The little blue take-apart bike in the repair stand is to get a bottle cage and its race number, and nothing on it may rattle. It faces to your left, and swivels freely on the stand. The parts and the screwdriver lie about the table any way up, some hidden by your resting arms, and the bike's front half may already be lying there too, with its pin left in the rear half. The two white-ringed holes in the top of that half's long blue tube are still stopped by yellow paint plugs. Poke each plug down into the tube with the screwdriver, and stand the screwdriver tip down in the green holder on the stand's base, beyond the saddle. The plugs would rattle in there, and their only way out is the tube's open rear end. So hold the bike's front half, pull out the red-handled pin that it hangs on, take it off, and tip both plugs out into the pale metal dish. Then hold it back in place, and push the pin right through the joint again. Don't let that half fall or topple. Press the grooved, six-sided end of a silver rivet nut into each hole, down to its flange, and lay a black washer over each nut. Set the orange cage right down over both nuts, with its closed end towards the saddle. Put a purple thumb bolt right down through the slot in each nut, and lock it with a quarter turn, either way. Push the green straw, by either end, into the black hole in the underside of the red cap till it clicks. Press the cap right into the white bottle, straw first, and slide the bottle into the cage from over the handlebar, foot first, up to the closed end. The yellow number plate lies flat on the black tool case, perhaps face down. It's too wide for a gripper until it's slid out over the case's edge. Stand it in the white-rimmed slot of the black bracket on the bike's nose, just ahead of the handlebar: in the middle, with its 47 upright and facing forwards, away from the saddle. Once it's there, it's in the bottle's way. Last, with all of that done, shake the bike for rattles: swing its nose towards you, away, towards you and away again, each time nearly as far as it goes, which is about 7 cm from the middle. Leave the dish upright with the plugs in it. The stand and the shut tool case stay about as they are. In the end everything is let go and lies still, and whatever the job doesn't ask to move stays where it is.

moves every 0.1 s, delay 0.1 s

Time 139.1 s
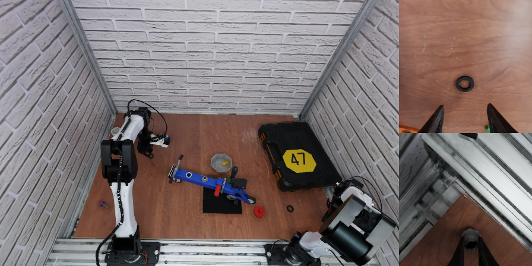C551 R639718300523594475425501434016 L438713389498600499506499400050

R496456528506488499490
R492452545509481499490
R487453554510476501490
R480459558508471503490
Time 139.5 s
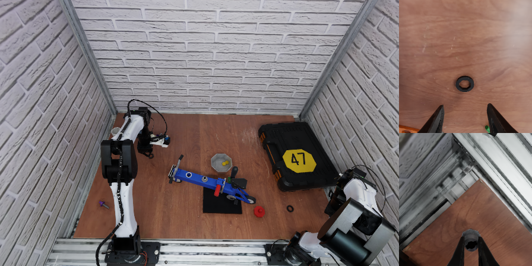C551 R637705313525596487436506423016 L438713389498600499506499400050

R475463558507468503490
R468471555502465503490
R463477552499463503490
R460482548496461502490
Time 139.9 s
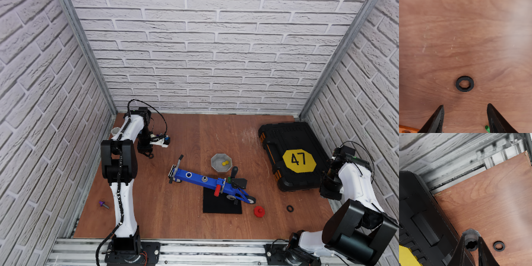C551 R628695332523597501467508406016 L438713389498600499506499400050

R459484546495461501490
R456486542495460499490
R455488540495460498490
R452490537495460497490
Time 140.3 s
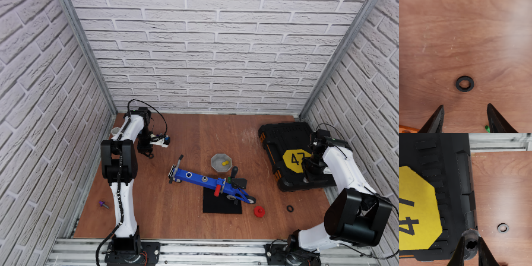C551 R613693347520598504509502400016 L438713389498600499506499400050

R452491536495460497490
R448490535496460496490
R446490533497460496490
R442489531498460495490
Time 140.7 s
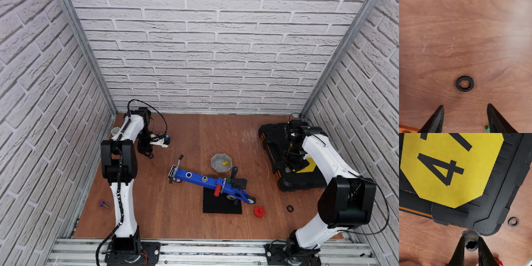C551 R596692358518598506550496413016 L438713389498600499506499400050

R440489529500460495490
R438487527501460496490
R436485524503461497490
R435483521505462498490
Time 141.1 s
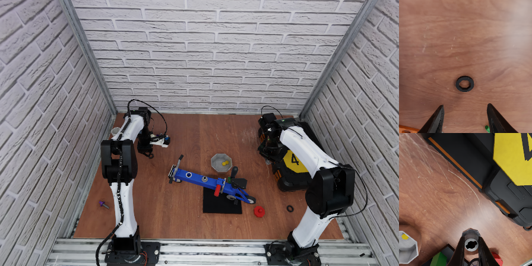C551 R574690367515598512581495441016 L438713389498600499506499400050

R433482517506463499490
R431481512506464500490
R429480510507464501490
R427480503507465503490
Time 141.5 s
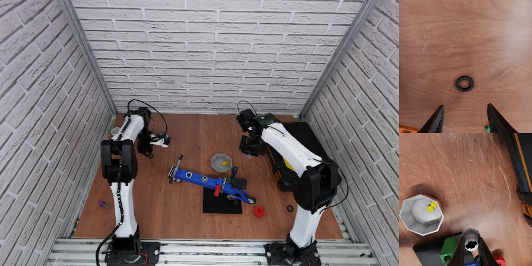C551 R552686371508597521597497476016 L438713389498600499506499400050

R426480498508465504490
R426480493508466504490
R425480490508467505490
R426484484507467504490
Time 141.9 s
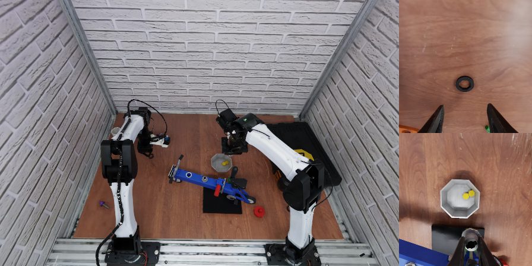C551 R530681368496596526599501511016 L438713389498600499506499400050

R427489478506468503490
R430494470505468502490
R431497466505469502490
R433500464505469502490
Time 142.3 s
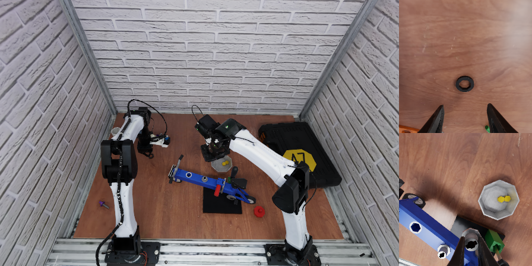C551 R509681358487596525590501543016 L438713389498600499506499400050

R433501465505470503490
R447510476505477504490
R460518486505484504490
R476513496504492504490
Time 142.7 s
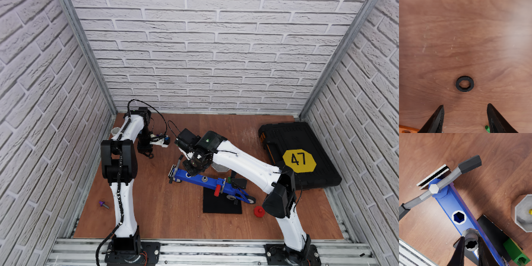C551 R494686347481596521575500566016 L438713389498600499506499400050

R484505502504496505490
R486496504504498506490
R488495503504499505490
R489493502504499505490
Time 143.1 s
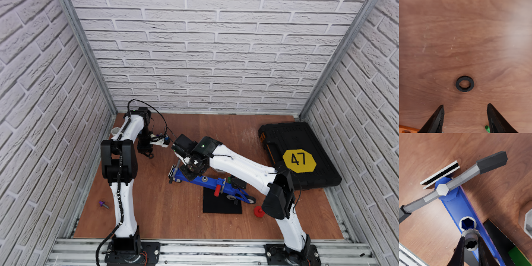C551 R492689347481596521574500568016 L438713389498600499506499400050

R490493502503499504490
R492494502503500504490
R495494501502500503490
R496495500
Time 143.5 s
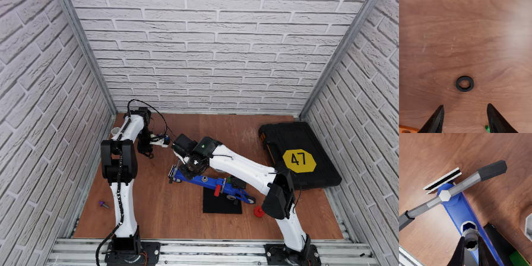C551 R491689348478595523574501568016 L438713389498600499506499400050

R498495499
R499496498
R500496498
R500496499
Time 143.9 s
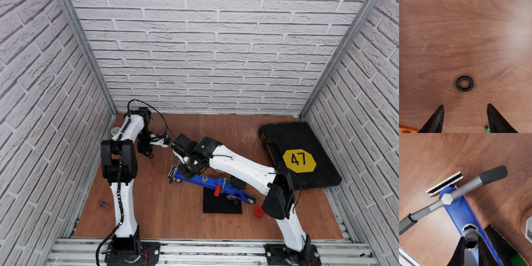C551 R490689348477595523573501568016 L438713389498600499506499400050

R501496500
R501496500
R501496500
R501497500
R501497500
R501497500
hold
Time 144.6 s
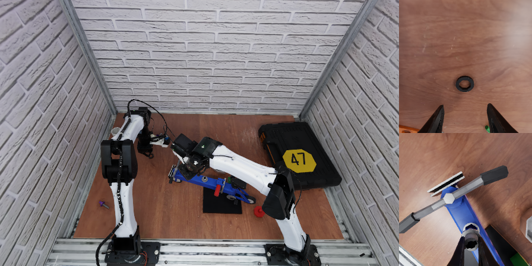C551 R490688348477594524573501568016 L438713389498600499506499400050

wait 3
R501501500
R501502500
R500503500501500500490
R500505500
R500507501502500501490
R499508501
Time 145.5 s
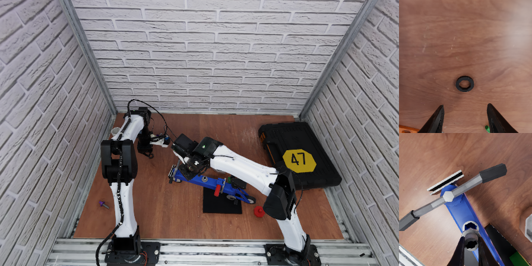C551 R491688348477594524573501568016 L438713389498600499506499400050

R498508502503500502490
R496506503503500503490
R496506503503500503490
R496506503503500503490
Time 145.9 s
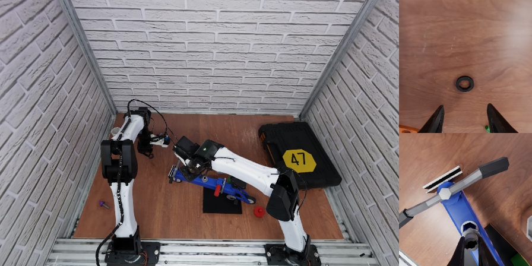C551 R491690347476594525574501568016 L438713389498600499506499400050

R496506503502500502490
R496506502
R496506502
R497506502
